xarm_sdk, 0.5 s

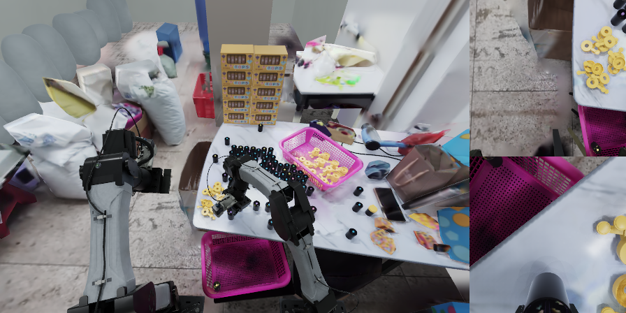R 323 43 61, -26 23 -94, 70 71 -2, 27. L 276 276 318, 50 1 -87, 0 -100 0, 92. Camera -96 19 846, 68 2 -74, 3 -100 0
right.set_servo_cartesian([323.2, 43.2, 61.3, -178.8, -20.1, 134.9])
right.set_gripper_position(250)
left.set_servo_cartesian([275.8, 276.2, 317.6, -179.7, -29.9, 0.0])
left.set_gripper_position(850)

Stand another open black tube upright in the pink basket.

right.set_servo_cartesian([240.9, 50.3, 63.5, -179.1, -20.1, 139.5])
right.set_gripper_position(151)
left.set_servo_cartesian([275.9, 276.2, 317.7, -179.7, -30.0, 0.0])
